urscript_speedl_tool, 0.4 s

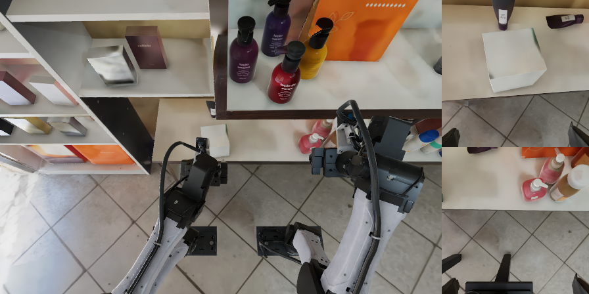R 274 601 218, 0 88 47, 100 -1 1, 92. L -51 743 257, 13 68 72, 99 -10 -8, 91. Camera 920, -1 92 38, 100 1 0

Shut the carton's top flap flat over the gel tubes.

halt
